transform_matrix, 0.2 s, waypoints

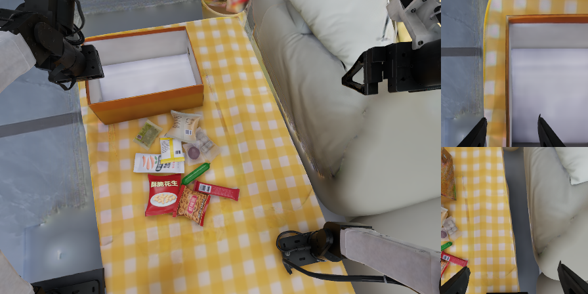R 280 -353 308, 46 1 -89, 0 -100 -2, 92. L 512 194 109, 43 4 -90, 8 -100 0, 52. Camera 90 -17 612, 32 -15 -93, -19 -98 9
right matrix: 0.888 0.000 0.459 0.280 -0.008 -1.000 0.015 -0.353 0.459 -0.017 -0.888 0.308; gripper: 0.092
left matrix: 0.898 0.079 0.432 0.512 0.071 -0.997 0.035 0.194 0.433 -0.001 -0.901 0.109; gripper: 0.052

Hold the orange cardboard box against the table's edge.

left matrix: 0.905 0.081 0.418 0.514 0.071 -0.997 0.038 0.199 0.420 -0.005 -0.908 0.094; gripper: 0.051
